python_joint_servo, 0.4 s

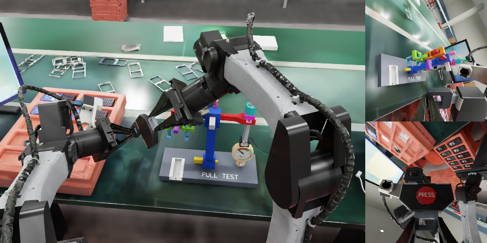R joints 25 95 95 -71 -51 78, 258 65 286, -14 80 -59, -72 -49 -49, 30. L joints 17 55 32 -10 58 -33, 285 137 219, 67 -69 -28, -17 -51 84, 5. Camera -262 -45 730, 76 8 -64, 10 -99 0
right.servo_j([0.436, 1.652, 1.661, -1.236, -0.892, 1.355])
right.gripper.move(0.030)
left.servo_j([0.290, 0.963, 0.562, -0.170, 1.021, -0.571])
left.gripper.move(0.005)

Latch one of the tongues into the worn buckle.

right.servo_j([0.441, 1.678, 1.653, -1.242, -0.839, 1.364])
right.gripper.move(0.000)
left.servo_j([0.278, 0.947, 0.589, -0.120, 1.123, -0.554])
left.gripper.move(0.000)
